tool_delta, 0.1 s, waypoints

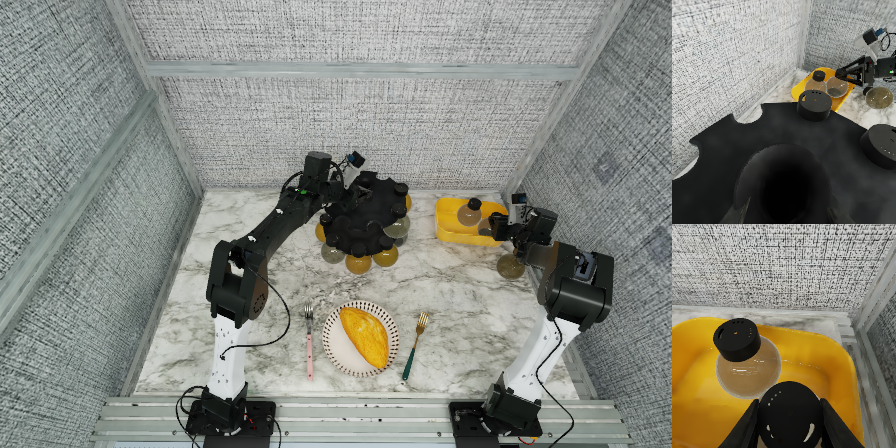R 521 787 666, -7 42 91, 100 1 7, 41. L 81 637 645, 80 38 47, 52 -2 -86, 38. Camera 888, 0 77 63, 100 0 0

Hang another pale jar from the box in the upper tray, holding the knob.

R526500487501501499494 L496501501509499496494
